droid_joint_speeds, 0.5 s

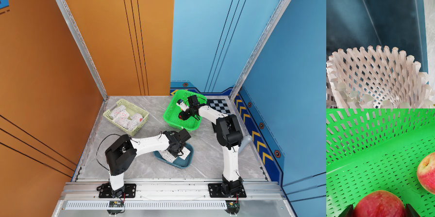R joints 18 124 94 -26 -14 -21, 500 -96 55, 42 40 -81, 68 -73 0, 59. L joints -60 105 73 -37 -5 -105, 221 -48 60, 25 -27 -93, 67 -65 37, 60. Camera -135 50 879, 65 0 -76, 0 -100 0

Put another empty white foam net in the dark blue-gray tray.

[0.00, 0.01, 0.03, -0.03, 0.00, -0.01, 0.83, 0.00, 0.01, 0.01, 0.00, 0.00, 0.00, 0.81]
